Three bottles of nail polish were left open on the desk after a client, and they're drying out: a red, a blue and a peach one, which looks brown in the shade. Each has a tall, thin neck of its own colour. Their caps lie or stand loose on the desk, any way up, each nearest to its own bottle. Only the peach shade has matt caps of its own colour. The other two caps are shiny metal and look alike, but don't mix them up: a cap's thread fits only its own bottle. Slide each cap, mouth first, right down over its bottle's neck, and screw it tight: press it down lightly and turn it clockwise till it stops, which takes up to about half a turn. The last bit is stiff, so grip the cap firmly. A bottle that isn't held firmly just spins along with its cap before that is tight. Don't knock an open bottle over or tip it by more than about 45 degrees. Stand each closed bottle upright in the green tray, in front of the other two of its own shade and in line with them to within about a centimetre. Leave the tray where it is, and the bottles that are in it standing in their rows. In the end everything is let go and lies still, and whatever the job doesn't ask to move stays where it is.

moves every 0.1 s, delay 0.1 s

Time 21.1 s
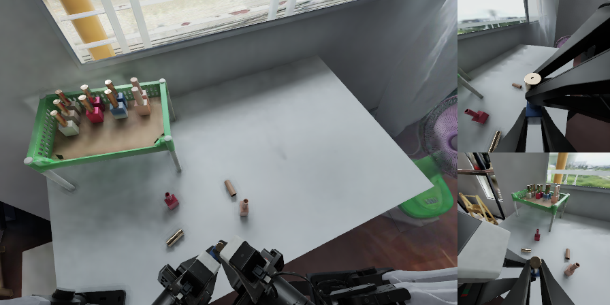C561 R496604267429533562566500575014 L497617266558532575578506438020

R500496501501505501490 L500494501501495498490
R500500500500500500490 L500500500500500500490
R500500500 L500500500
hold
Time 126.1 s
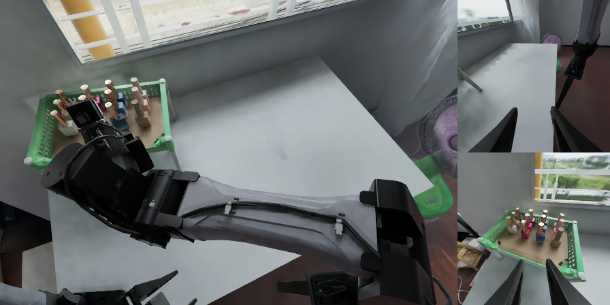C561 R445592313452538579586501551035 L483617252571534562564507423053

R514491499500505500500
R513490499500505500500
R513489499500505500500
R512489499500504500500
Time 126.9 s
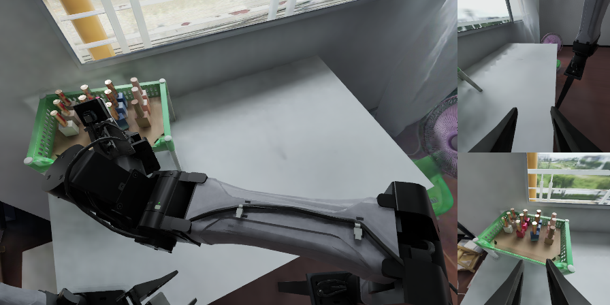C561 R448590313456539581588500548035 L483617252571534562564507423053

R499502500
R499503500
R498502500
R498502500
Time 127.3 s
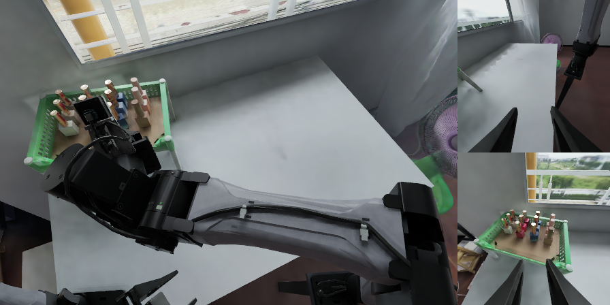C561 R449590313456538581588501547035 L483617252571534562564507423053

R498502500
R498502500
R498502500
R498502500
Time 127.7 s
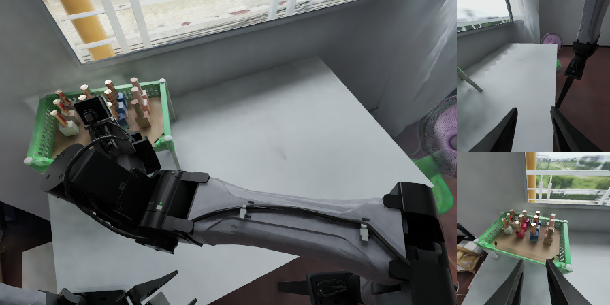C561 R449590313456538581588501547035 L483617252571534562564507423053

R498502500
R499502500
R498502500
R499501500
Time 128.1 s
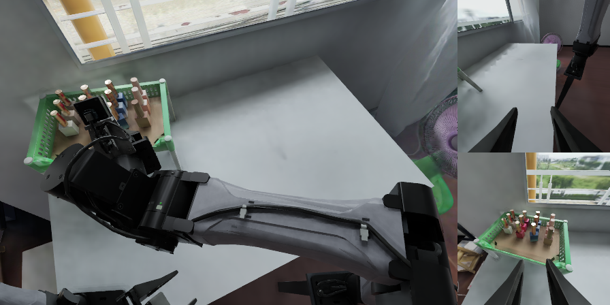C561 R449590313456538581588501547035 L483617252571534562564507423053

R499501500
hold
hold
hold
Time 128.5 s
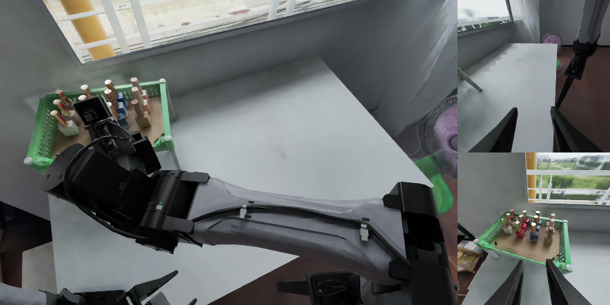C561 R449590313456538581588501547035 L483617252571534562564507423053

hold
R499501500
done
